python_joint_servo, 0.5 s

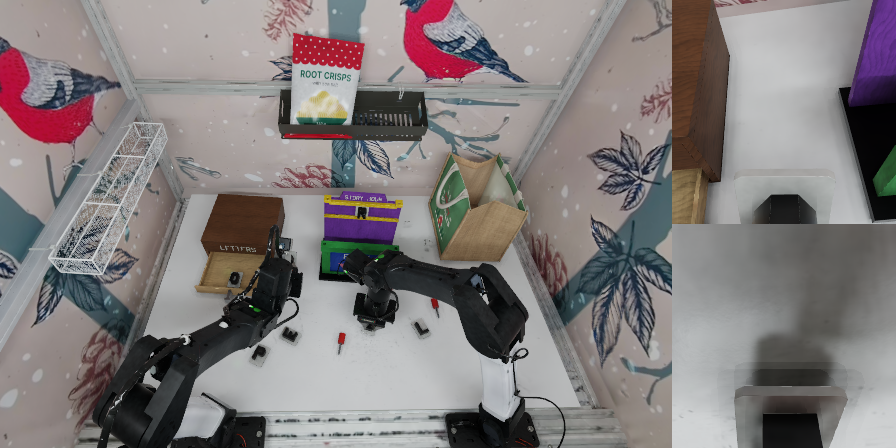R joints 43 116 80 -58 -8 55, 243 -47 30, -16 7 -99, -22 -97 -3, 18. L joints -29 78 33 15 -18 -7, 365 168 139, 86 -11 -49, -16 -99 -5, 23. Camera -128 72 919, 63 -3 -78, -2 -100 2
right.servo_j([0.749, 2.017, 1.401, -1.015, -0.144, 0.964])
right.gripper.move(0.018)
left.servo_j([-0.506, 1.361, 0.583, 0.254, -0.312, -0.123])
left.gripper.move(0.023)

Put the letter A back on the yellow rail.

right.servo_j([0.747, 2.053, 1.410, -1.048, -0.155, 0.952])
right.gripper.move(0.005)
left.servo_j([-0.470, 1.661, 0.754, 0.710, -0.340, -0.064])
left.gripper.move(0.000)
